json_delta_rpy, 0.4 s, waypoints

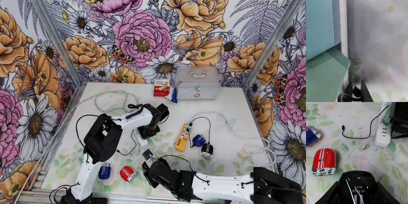R 160 30 81, 51 55 -66, 72 -69 -2, 57. L 344 57 18, 9 16 -98, 52 -85 -9, 13. Camera -72 -7 836, 62 4 -78, 6 -100 -1

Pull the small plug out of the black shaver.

{"right": {"position": {"x": -22.4, "y": -21.3, "z": -56.8}, "rotation": {"roll": -8.3, "pitch": 6.0, "yaw": 1.1}, "grip": 0.48}, "left": {"position": {"x": 17.5, "y": -5.8, "z": 25.3}, "rotation": {"roll": -1.6, "pitch": -6.6, "yaw": 0.5}, "grip": 0.35}}
